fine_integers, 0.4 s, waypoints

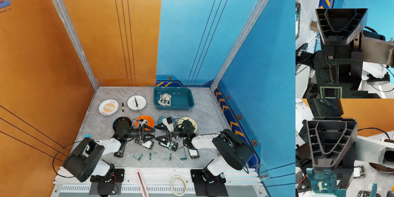R 202 10 173, 0 100 -2, 96 -1 -29, 88. L 190 28 184, 0 -100 -1, 28 -1 96, 53. Camera -125 64 874, 65 0 -76, 1 -100 0
20196,1035,17260,-13542,-10035,-9801,8799,18953,2846,18366,15737,2257,-2254,5269

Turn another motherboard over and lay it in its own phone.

20375,1049,17453,-13482,-9992,-9898,8778,18951,2847,18373,15729,2243,-2242,4636
